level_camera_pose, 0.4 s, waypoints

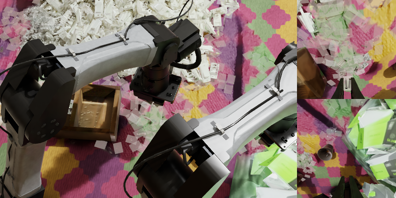R 226 688 279, -2 100 -1, 62 0 -78, 9. L 16 782 411, 1 100 0, 94 -1 -35, 13. Camera 870, 0 88 47, 100 0 0
R556672320498600499562500422009 L504695353501600500594499465013

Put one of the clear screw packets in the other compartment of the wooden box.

R556672320498600499562500422008 L466696356500600500593500463000
